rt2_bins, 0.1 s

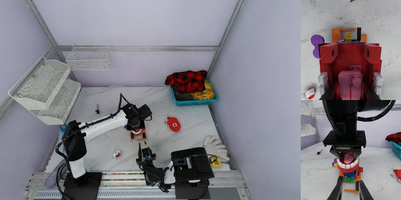R 146 -33 168, 96 26 0, 26 -96 1, 26. L 273 12 136, 30 4 -95, 16 -99 1, 39. Camera -105 -70 883, 62 -1 -79, -1 -100 1

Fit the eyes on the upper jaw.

0 128 128 126 123 129 127 73 126 129 133 128 128 128 148
